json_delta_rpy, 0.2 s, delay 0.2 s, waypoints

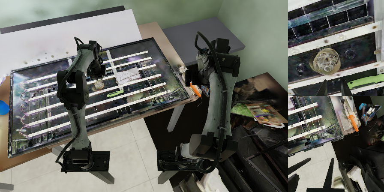R 273 -274 296, 43 0 -90, 2 -100 1, 92. L 456 212 77, 10 -3 -99, 4 -100 4, 19. Camera -171 -22 881, 53 -3 -85, -1 -100 2

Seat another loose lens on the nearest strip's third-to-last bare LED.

{"right": {"position": {"x": 0.2, "y": -0.1, "z": 0.2}, "rotation": {"roll": 0.0, "pitch": -0.1, "yaw": -0.1}}, "left": {"position": {"x": 0.2, "y": 12.0, "z": -10.0}, "rotation": {"roll": -0.1, "pitch": 2.4, "yaw": 1.9}, "grip": 0.20}}
